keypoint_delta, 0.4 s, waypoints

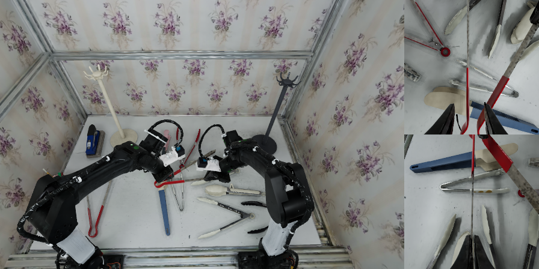R 34 782 429, -66 74 -9, -13 1 99, 4. L -119 759 437, 36 90 23, 55 -1 -83, 36. Camera 891, 1 76 65, 100 -2 0

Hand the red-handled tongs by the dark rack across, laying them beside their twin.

R501500500500502506501502497 L518537514502499509507497501
